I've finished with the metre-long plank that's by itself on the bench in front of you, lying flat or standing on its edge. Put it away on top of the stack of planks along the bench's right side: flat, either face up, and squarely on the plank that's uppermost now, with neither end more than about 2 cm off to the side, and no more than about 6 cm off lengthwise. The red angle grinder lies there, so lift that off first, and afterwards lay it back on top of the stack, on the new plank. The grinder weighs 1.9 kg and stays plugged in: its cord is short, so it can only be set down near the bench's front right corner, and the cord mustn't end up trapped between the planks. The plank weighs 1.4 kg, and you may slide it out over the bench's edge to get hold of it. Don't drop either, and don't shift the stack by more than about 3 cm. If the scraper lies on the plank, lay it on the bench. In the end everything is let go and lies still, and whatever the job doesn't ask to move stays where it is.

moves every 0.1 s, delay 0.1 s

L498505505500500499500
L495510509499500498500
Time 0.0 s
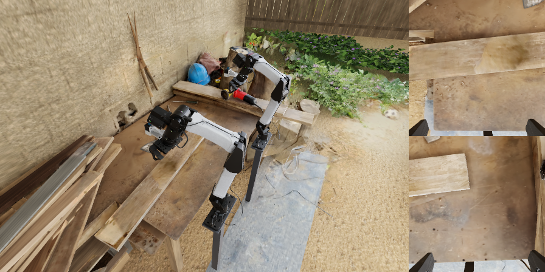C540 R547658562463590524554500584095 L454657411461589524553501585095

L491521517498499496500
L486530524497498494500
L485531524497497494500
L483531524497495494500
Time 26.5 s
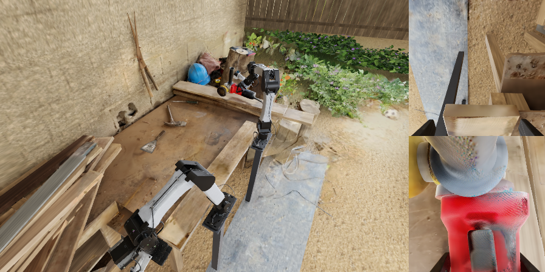C540 R566684613451581533555499583062 L455714331504599513413497548081

R483506463494487503490 L510468480492500501507
R483507460493486503490 L510467479492499501506
R481508457493485502490 L509460474490499502500
R484508459492487503490 L508466478490499502500
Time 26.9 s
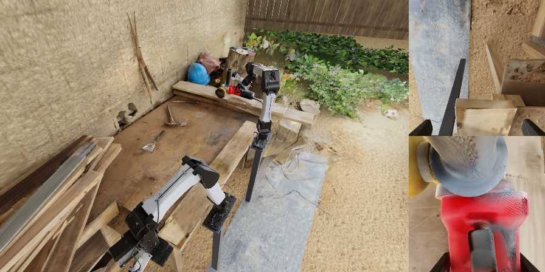C540 R562684608448581528546498589062 L456705325501600506412498547087

R482508455492485503490 L508465479490499502505
R481507453491484504490 L509465479490499502505
R481508452491484503490 L508463476490499502500
R477508445489481504490 L508466477490499502500
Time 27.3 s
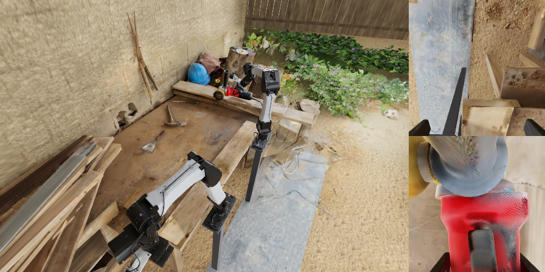C540 R557684603446581522534497594062 L456694320496600498411497545091

R474509440488478504490 L508470481491499502500
R472510435487476503490 L508481487494500500500
R472510432487475503490 L507488490496501499500
R473509430486475503490 L506493492496501499500
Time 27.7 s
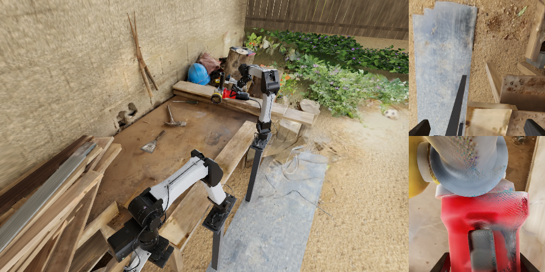C540 R548684595443581513516496599062 L457687316493599492410497543091

R476509430485475502490 L504495493497501499500
R478508431484475502490 L504495492497501499500
R479507431484476501490 L504495492497501499500
R480507431484475501490 L503496493497500500500
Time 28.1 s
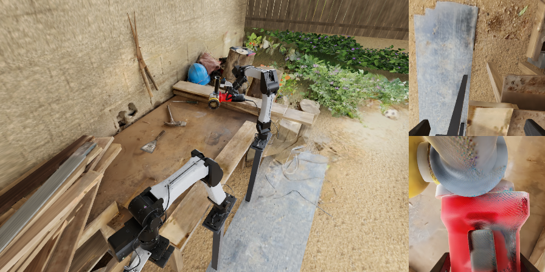C540 R539685583442582499493496600062 L457686315493599491410498544091

R480506432483475501490 L502498495
R481506434483475501490 L500499497
R481506436483475500490 L499499498
R483514443483478500490 L499499499
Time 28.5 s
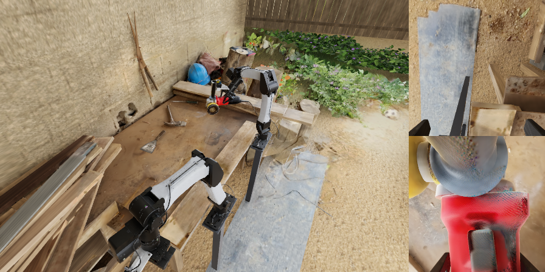C540 R532685571445582486472497596062 L458686314494599490410499544091

R484522449484479500490 L498499499
R488532459486483502490 L498500499
R492542464488486503490
R495542467488488503490
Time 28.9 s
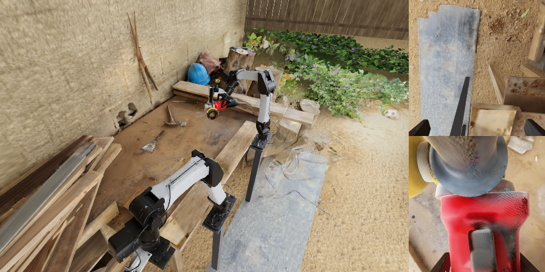C540 R527690564449583477460501592062 L458686314494599489410499544091

R500549467485491501490
R505552467483493498490
R508555467481494497490
R511549464480495496490
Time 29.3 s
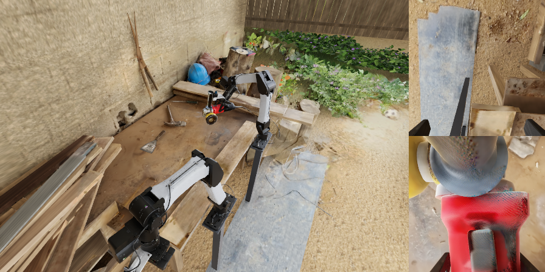C540 R524699565446582480455492589062 L458686313493599489410499544091

R513545462479496495490
R514540461479496495490
R514539461478496495490
R514538461478496494490
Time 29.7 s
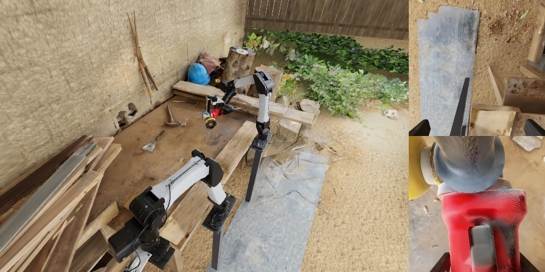C540 R523707565446582480455491589062 L458685313493599489410499544091

R516537459478496494490
R517534458478496494490
R518532457478496494490
R517532458478496494490
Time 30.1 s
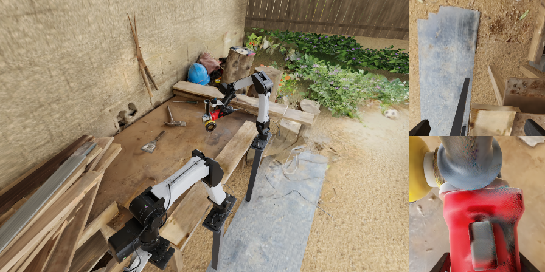C540 R523711566446582480455491589062 L458685313493599489410499544091

R517532459478496494490
R517530458478496494490
R518528457478496494490
R519525456478496494490
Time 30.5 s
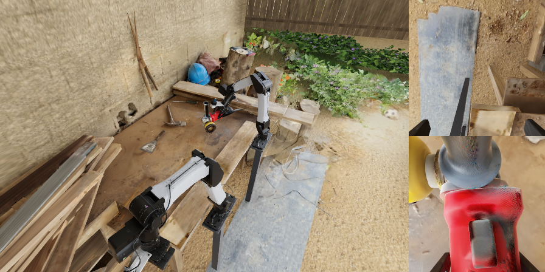C540 R522714566445581481455491589062 L458685313493599489410499544091

R519524456477496494490
R519523456477496493490
R519523456477496493490
R518521458478497494490
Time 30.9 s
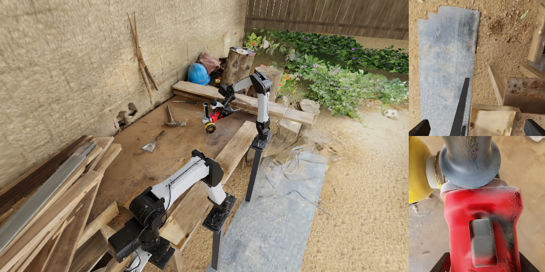C540 R523716566446582480454492589062 L458685313493599489410499544091

R516514461479497495490
R513507463482497496490
R512506464482497496490
R512506464482497496490
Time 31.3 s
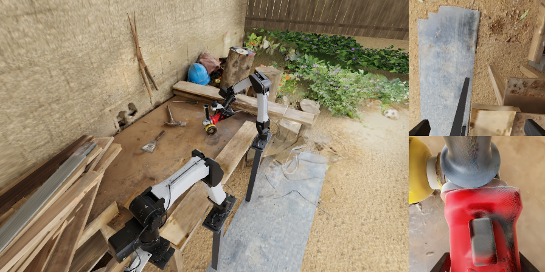C540 R524718565447581477455495589062 L458686314494599489410499544091

R512506464482497496490
R512506464482497496490
R516512476485499494490
R519516485488501493490
R521519492490502492490
R521520495492502492490
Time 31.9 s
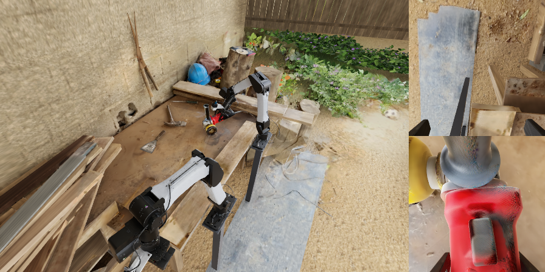C540 R524719565446581476455497589062 L458686314494599489410499544091

R522523494492501491490
R523525492492500491490
R524526492492500491490
R523525491493499490490
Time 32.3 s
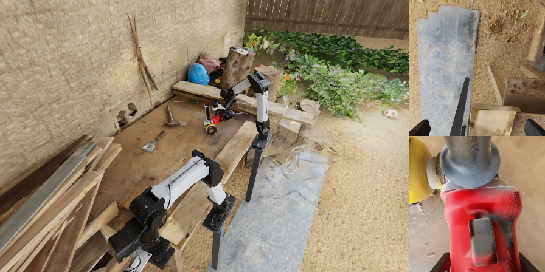C540 R525721565444578473457501590062 L458686314493599489410499544091

R523526490495498489490
R523527489496498488490
R524529489496498487490
R524529489497498487490
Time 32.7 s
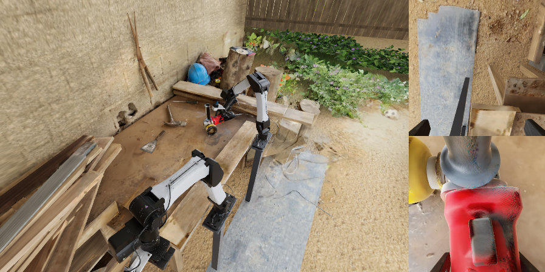C540 R526722565443577471458503591062 L458686314493599489410499544091

R525530488497498486490
R526530488497498485490
R526530488497498485490
R526530488497498485490
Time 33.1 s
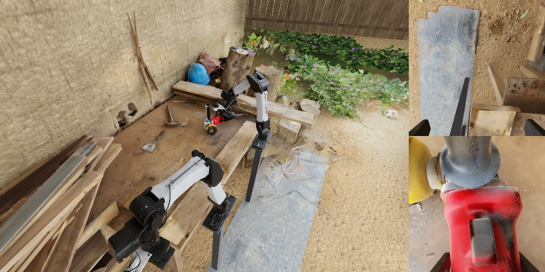C540 R526722565442576470458504591062 L458686314493599489410499544091

R526530488498498485490
R526529488498497485490
R525529488498497485490
R525529488498497485490
R525529488498497485490
R525529488498497485490
R530528491500497481533
R534526495502497478533
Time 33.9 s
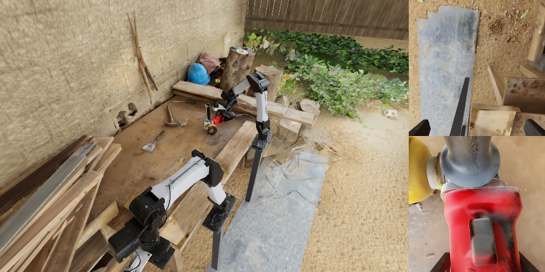C540 R526722565442576470458503591064 L458686314493599489410499544091

R534525495502498478528
R538527496501501476500
R540525495499502475500
R541522495498502476500
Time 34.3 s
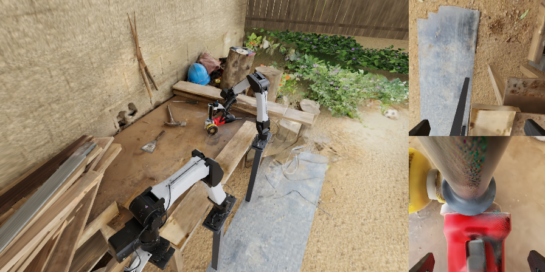C540 R523720566439574471454497589094 L458686314493599489410499544091

R544513496497502476500
R548505496496503475500
R552493495495503474500
R554485494494503474500
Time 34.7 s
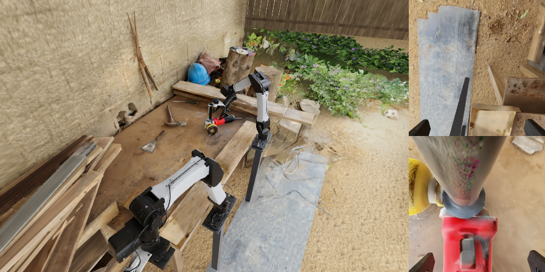C540 R523713569437573473453492588094 L458686314493599489410499544091

R553483485493503473500
R550485476491503473500
R544494462489503472500
R537501453489503473500
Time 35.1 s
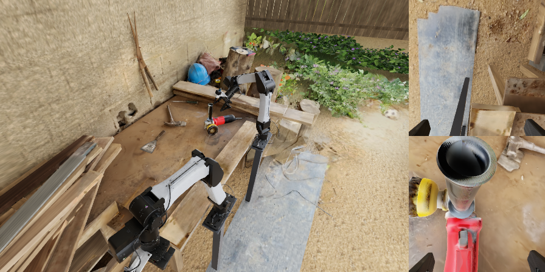C540 R525695569434571476454486587094 L458686314493599489410499544091

R530513447489503473500
R527521448489504474500
R528531456490507473500
R526538461491508472500
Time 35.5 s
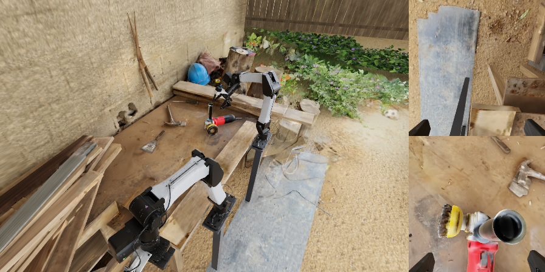C540 R522683553433568469448486584094 L458686314493599489410499544091

R522538465493509473500
R519537467495510474500
R517537469496511475500
R514538472498512476500
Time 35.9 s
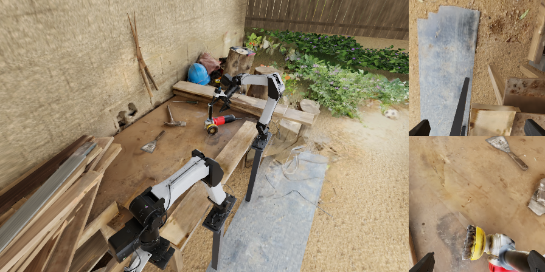C540 R519680537434565462444491582094 L458686314493599489410499544091

R512539477499513476500
R511541480501513477500
R509543483504515478500
R509545489506516478500
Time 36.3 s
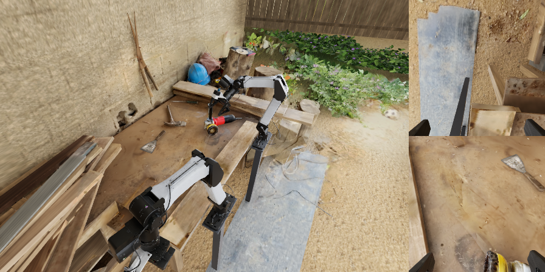C540 R516675521434560454439494579094 L458686314493599489410499544091

R510547490510517480500
R509548493514518482500
R510551501515518482500
R511552504520519485500
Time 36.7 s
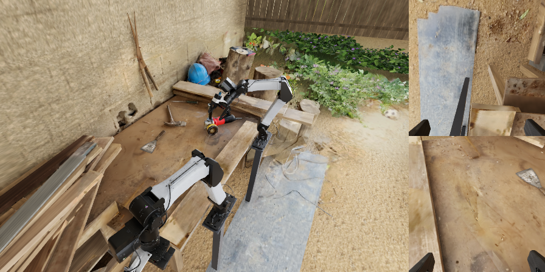C540 R516674504435557450435492575094 L458686314493599489410499544091

R512555505524520488500
R513556511524521487500
R513554514527522490500
R510554517530523494500
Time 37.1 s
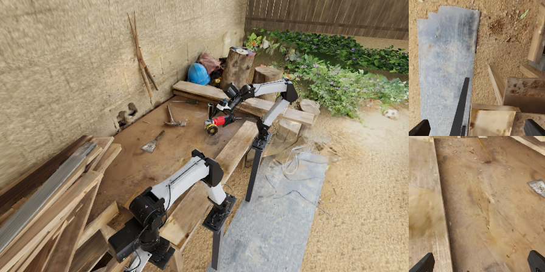C540 R519675491434557451432483571094 L458686314493599489410499544091

R509555521528523493500
R509554522530524495500
R506550522532525499500
R505549524530524498500
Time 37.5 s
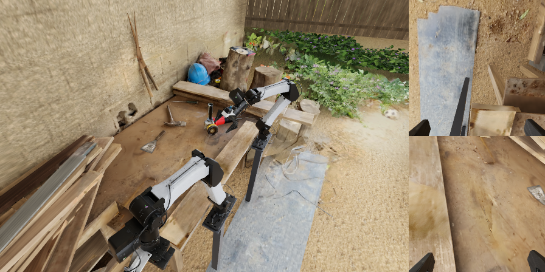C540 R524678481431558456432470567094 L458686314493599489410499544091

R504547525532524500500
R501544526534526504500
R501543527532525503500
R501545526534525505500
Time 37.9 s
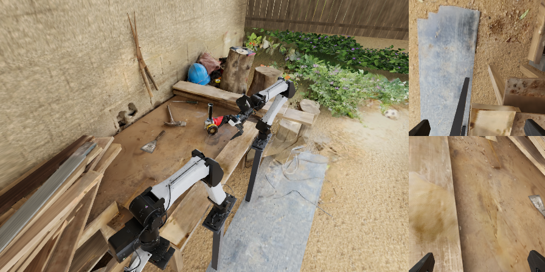C540 R530681469429557459432458559094 L458686314493599489410499544091

R498543527536526509500
R498540528534525509500
R498537526535524511500
R496532526535525515500
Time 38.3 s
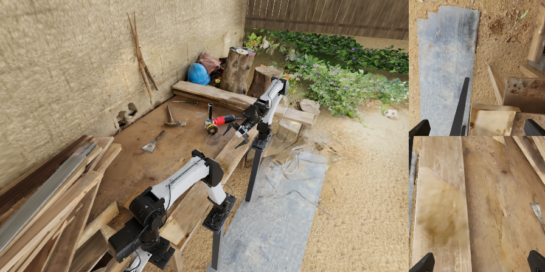C540 R535686459426558465433446552094 L458686314493599489410499544091

R496528527533523515500
R495522523533522518500
R493515520532522521500
R491511521530521521500
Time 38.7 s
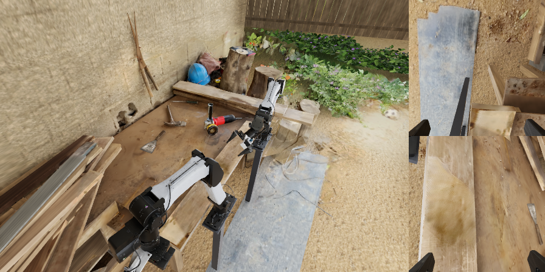C540 R540693451423558474436435541094 L458686314493599489410499544091

R493514521530521523500
R492515522531521526500
R491513525529520525500
R491519528528520527500
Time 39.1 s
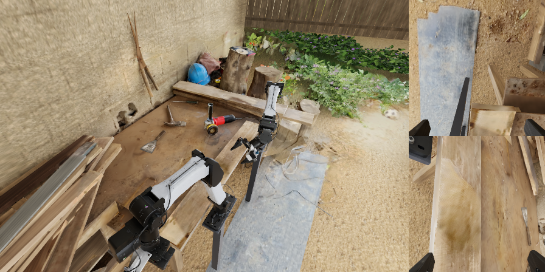C540 R544699441419556481441426532094 L458686314493599489410499544091

R489521531527520529500
R489518531525519529500
R489521533524519529500
R488520536522519531500
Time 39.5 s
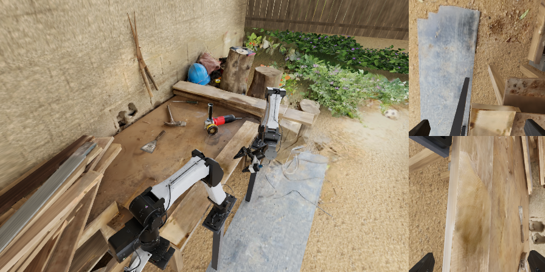C540 R547710438415552489447419524094 L458686314493599489410499544091

R487518535521518531500
R488519537522516531488
R487512537520514531488
R487506535519512531494
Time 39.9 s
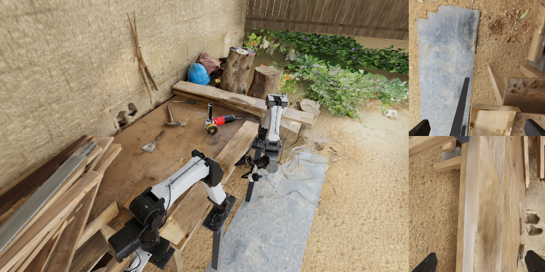C540 R548722437412547498454414522086 L458686314493599489410499544091

R487499535519511530500
R487495535519510530492
R487493535519509529491
R488492536520508528495
